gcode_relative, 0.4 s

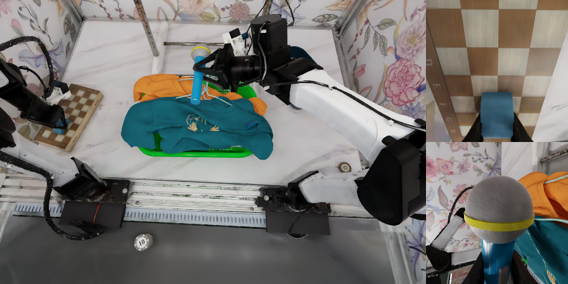R 272 -9 259, 20 92 -35, -1 -35 -94, 29. L 205 469 48, 0 0 -100, -23 -97 0, 29. Camera -104 -58 700, 38 2 -92, 5 -100 0

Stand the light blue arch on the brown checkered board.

T1 G91 G1 X-0.1 Y-0.2 Z-0.4 A-0.2 B0.0 C0.0 S13.8
T2 G91 G1 X1.5 Y2.2 Z-1.0 A0.4 B-0.3 C0.2 S56.4
